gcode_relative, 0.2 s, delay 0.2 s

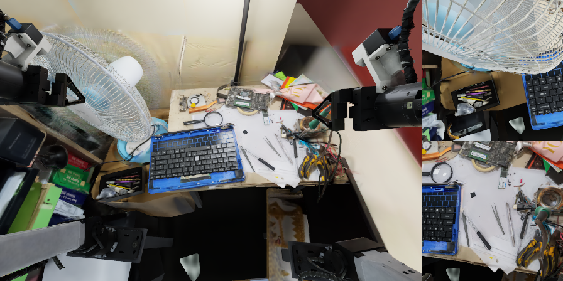R 263 -234 308, 55 22 -80, 22 -97 -11, 93. L 271 354 311, 45 0 -89, 1 -100 1, 93. Camera 22 -11 588, 50 7 -86, 8 -100 -4

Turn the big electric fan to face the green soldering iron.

T1 G91 G1 X-1.3 Y29.3 Z-7.2 A1.5 B-2.3 C2.9 S93.2
